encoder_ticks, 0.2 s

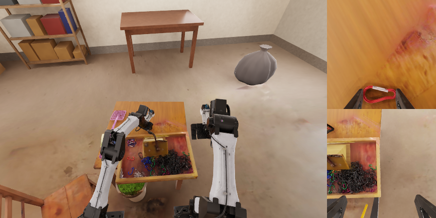R joints -13 76 97 -83 -6 -11, 273 -278 302, 48 0 -88, -2 -100 -1, 95. L joints -20 147 124 -42 6 13, 552 7 3, 37 -25 -90, -57 -82 0, 46. Camera -114 -64 876, 70 -4 -72, -7 -100 0
1895,2910,3148,1103,1979,1922,95,1820,3716,3458,1575,2117,2190,46

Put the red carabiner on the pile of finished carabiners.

1895,2910,3148,1103,1979,1922,95,1853,3629,3463,1458,2092,2153,43
